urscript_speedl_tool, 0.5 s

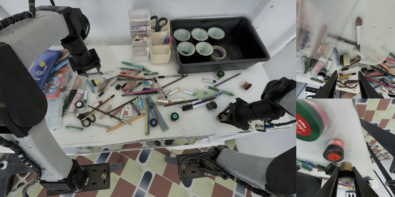R 319 525 148, -24 96 11, -41 0 -91, 33. L -221 488 327, 1 100 0, 87 -1 49, 46. Camera 564, 3 92 40, 100 -3 0

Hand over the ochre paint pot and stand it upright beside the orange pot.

speedl(in_tool([0.001, 0.000, 0.000, 0.00, 0.01, 0.00]), a=5) # right
rq_move(184) # right
speedl(in_tool([0.000, 0.001, 0.000, 0.00, 0.01, 0.01]), a=5) # left
rq_move(126) # left
